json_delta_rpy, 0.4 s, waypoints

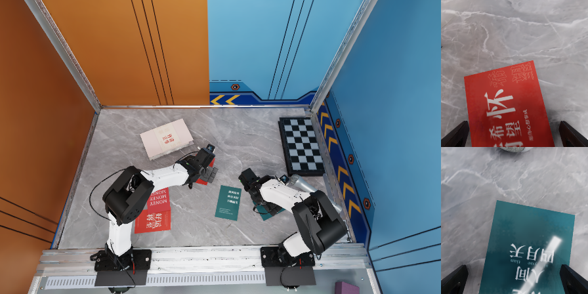R 222 -272 22, 23 -44 -87, -81 -58 8, 93. L 374 16 24, 55 -15 -82, -46 -87 -14, 94. Camera -124 -32 991, 53 -3 -85, -2 -100 2

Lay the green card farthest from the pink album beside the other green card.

{"right": {"position": {"x": -13.7, "y": -7.5, "z": -8.3}, "rotation": {"roll": -0.7, "pitch": 0.5, "yaw": -0.2}, "grip": 1.00}, "left": {"position": {"x": 0.2, "y": 5.1, "z": -12.2}, "rotation": {"roll": 0.2, "pitch": 0.4, "yaw": -0.3}}}
